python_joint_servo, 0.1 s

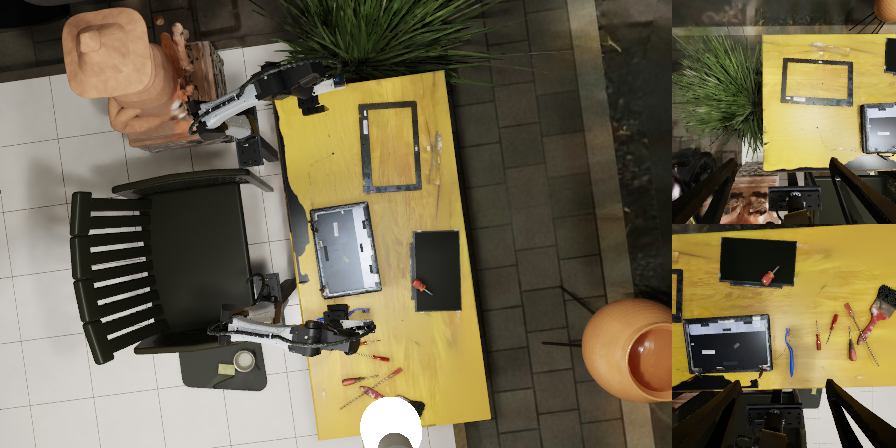R joints -14 73 87 -81 -6 -12, 259 -334 266, 40 0 -92, -2 -100 -1, 86. L joints 13 76 98 -83 7 11, 277 329 308, 48 -1 -88, -1 -100 1, 93. Camera 310 -41 1994, -3 0 -100, 99 -13 -3
right.servo_j([-0.244, 1.279, 1.519, -1.410, -0.100, -0.201])
right.gripper.move(0.086)
left.servo_j([0.221, 1.335, 1.707, -1.453, 0.120, 0.198])
left.gripper.move(0.093)

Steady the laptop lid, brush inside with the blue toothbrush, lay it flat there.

right.servo_j([-0.317, 1.112, 1.180, -1.190, -0.151, -0.288])
right.gripper.move(0.075)
